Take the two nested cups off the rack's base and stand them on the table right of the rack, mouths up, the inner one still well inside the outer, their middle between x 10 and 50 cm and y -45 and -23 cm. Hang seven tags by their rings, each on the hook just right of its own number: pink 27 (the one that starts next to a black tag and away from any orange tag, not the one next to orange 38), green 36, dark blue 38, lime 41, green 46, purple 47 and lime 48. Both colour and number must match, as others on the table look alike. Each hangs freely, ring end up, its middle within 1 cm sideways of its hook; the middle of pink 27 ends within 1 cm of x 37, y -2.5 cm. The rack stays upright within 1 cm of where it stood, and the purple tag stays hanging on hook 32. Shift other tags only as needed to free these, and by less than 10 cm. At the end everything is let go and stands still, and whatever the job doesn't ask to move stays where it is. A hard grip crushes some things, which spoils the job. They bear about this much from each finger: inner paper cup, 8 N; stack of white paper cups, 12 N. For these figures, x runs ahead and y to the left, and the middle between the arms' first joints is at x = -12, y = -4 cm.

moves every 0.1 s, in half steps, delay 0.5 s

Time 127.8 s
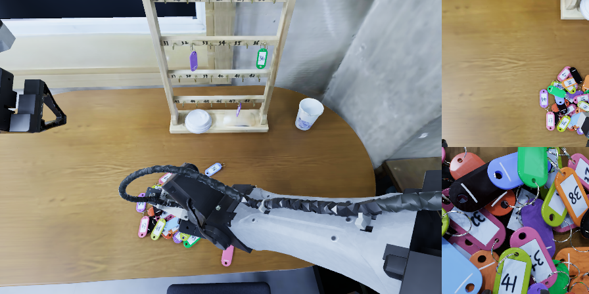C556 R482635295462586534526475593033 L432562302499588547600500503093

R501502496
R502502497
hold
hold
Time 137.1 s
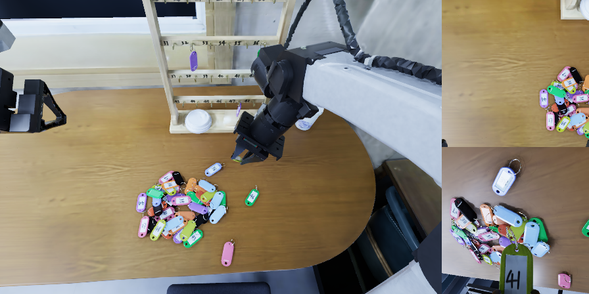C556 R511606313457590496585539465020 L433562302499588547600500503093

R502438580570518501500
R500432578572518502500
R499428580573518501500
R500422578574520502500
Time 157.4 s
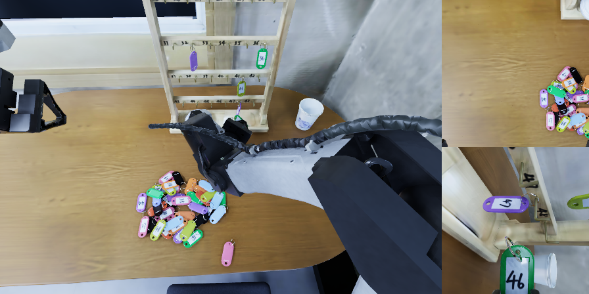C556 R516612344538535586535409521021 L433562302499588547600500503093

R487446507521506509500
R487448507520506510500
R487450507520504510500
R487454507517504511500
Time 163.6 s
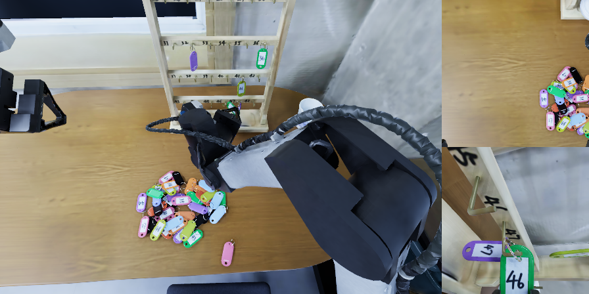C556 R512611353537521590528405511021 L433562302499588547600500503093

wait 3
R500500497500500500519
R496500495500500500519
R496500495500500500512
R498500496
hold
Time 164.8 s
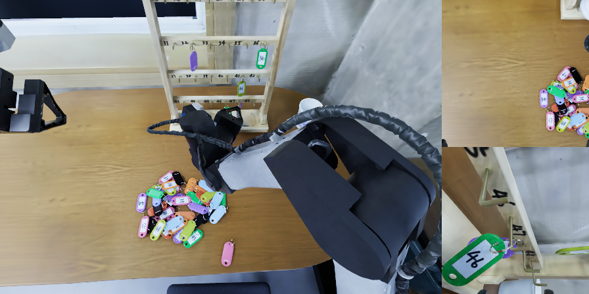C556 R513612353537522590528405511038 L433562302499588547600500503093

hold
hold
hold
R500500477502504501500
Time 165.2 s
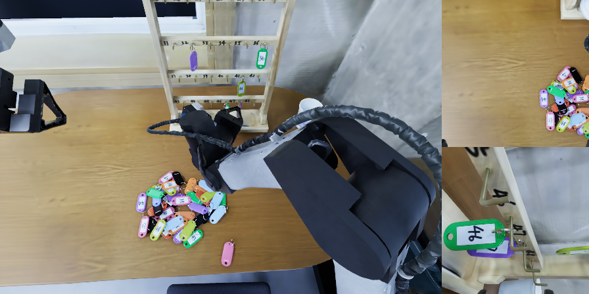C556 R513612353537522590528405511038 L433562302499588547600500503093

R500500457
R495496438500496513500
R489480433499486527500
R513450447503482542500
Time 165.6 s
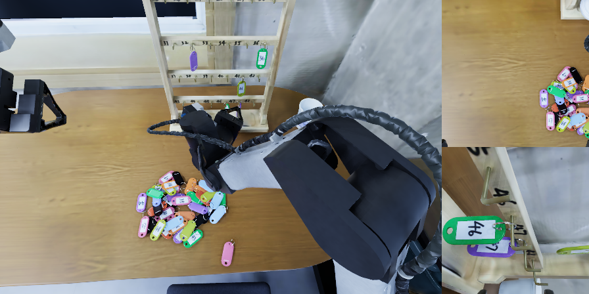C556 R513612353537522590528405511038 L433562302499588547600500503093

R534436463504480554500
R546442470502478557500
R551452473499478557500
R540464475497476553500 L520518513503512502500
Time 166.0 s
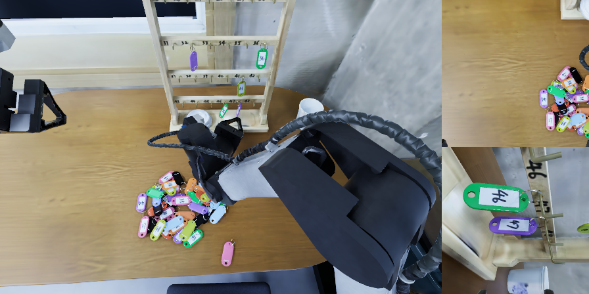C556 R513617346537524590527405515038 L433562302499588547600500503093

R527470475498474549500 L540536526506522502500
R517474478497476543500 L552544535509528505500
R514478478495476539500 L554544534510530503500
R514476478496476538500 L556542533510530503500
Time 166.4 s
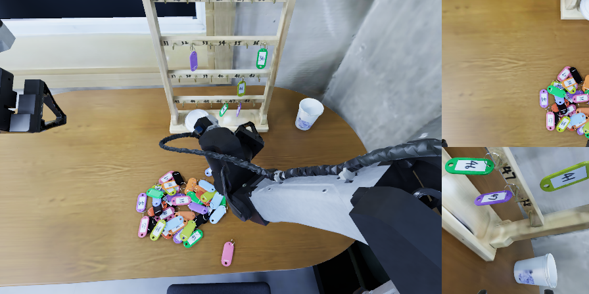C556 R523608337523531592550415516038 L433562302499588547600500503093

R516474477496476538500 L558548530509532502500
R506480482498480529500 L546532523509524502500
R511474476498476536500 L541532519507522500460
R522470469497474543500 L543532516506522499460
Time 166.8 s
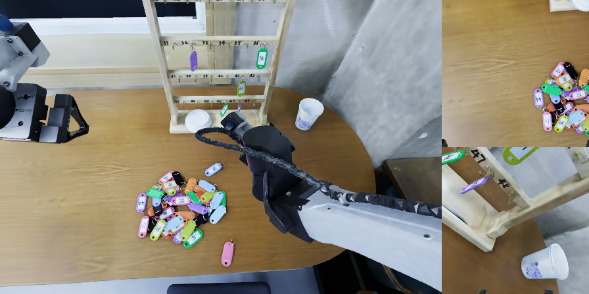C556 R530605333509536593566428521038 L440570305504589545600500491093

R534464463497474546500 L557544521507530500462
R525456464499472547500 L565548527508534499482
R504470468498470539500 L557540531511530499491
R499480469496470535500 L556542533511530499500
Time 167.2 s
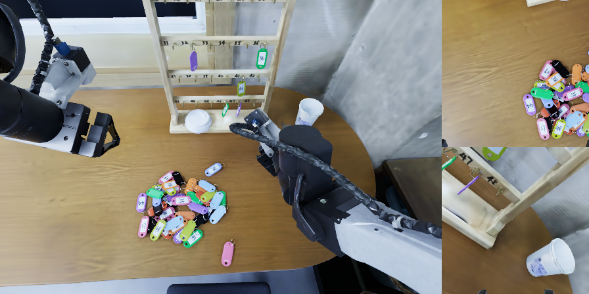C556 R535602330500537593574438525038 L447578307509590544598501479084

R499484469497472533500 L560550534507532500500
R505476471500474533500 L567562531503534500500
R497476475500476526500 L552548525503526500500
R494472475502476524500 L550548523504526498500
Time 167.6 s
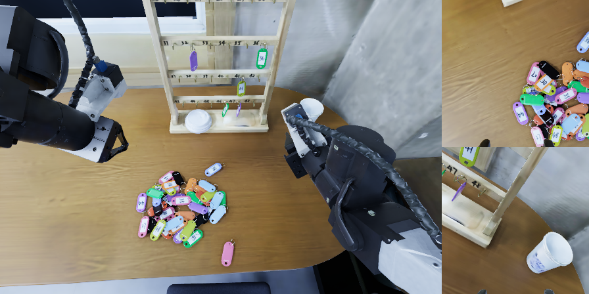C556 R545596327488535593584454528038 L455586308514589542594501465036

R498472473502476527500 L554548524504528498500
R511464473504478528500 L566560526503534500500
R501466478504478524500 L554550519501528498500
R496466476504476524500 L552550518501528498500
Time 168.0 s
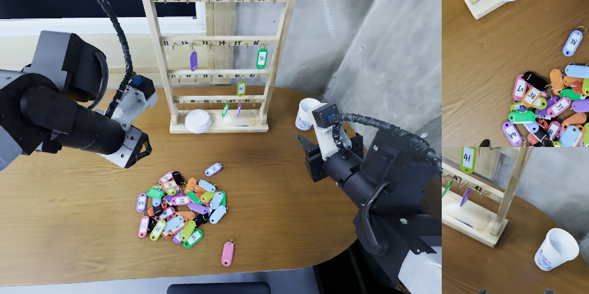C556 R550594324478533592589468533038 L463594311520589540587502451036

R500460474506476525500 L557550518504530498500
R510456475508478526500 L564560519501532498500
R501456478509478522500 L553554513500528497500
R501456483509480517500 L543546510498522499500
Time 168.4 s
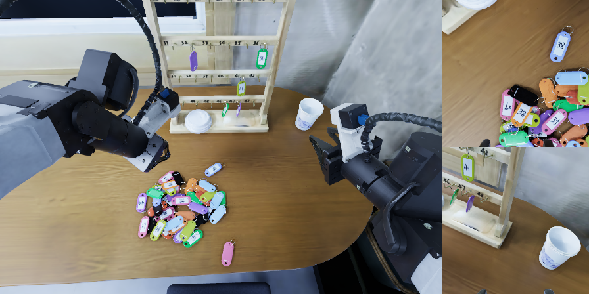C556 R554592321471531591591479536038 L471603314525589537580502440036

R504458488507484513500 L536538505498518499500
R512458491507488510500 L536538502498518499500
R509460492508490509500 L531538499496516499500
R506464492508490506500 L524532498496514499500
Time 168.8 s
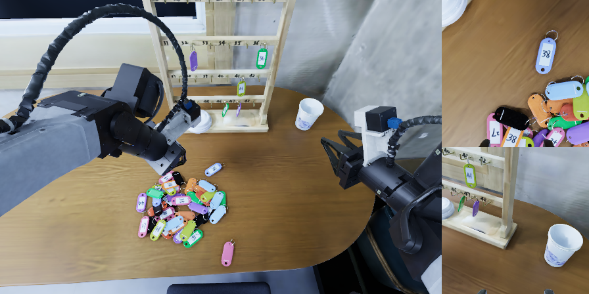C556 R559590318463526589591492540038 L480612316530590532570502428036

R502466494508490506500 L521530496496512499500
R502468494508492503500 L521526496496510499500
R504466495508492503500 L521524496496510499500
R505464496509492502500 L521524496496510499500
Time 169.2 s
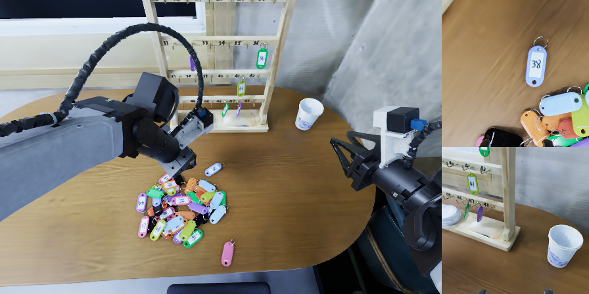C556 R562589317460524589591498541038 L483616317532590529565502424036

R505464496509492502500 L520524497496510499500
R500468497509492502500 L517516498497508498500
R495470496507492500500 L513510500497506498500
R494470498508492499500 L511506499
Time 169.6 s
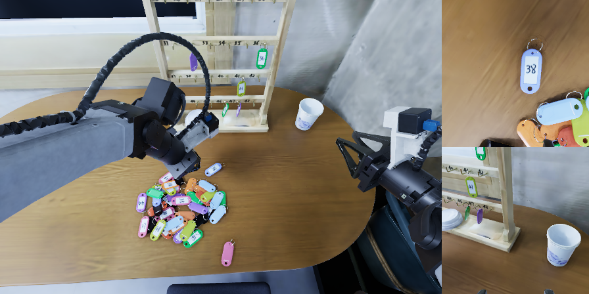C556 R564588316460522589591501541038 L486620317532591527561502421036

R494470498508492499500 L510504500
R494470498508492499500 L510504500
R494470498508492496500 L510504500
R496474499507494498500 L510502500
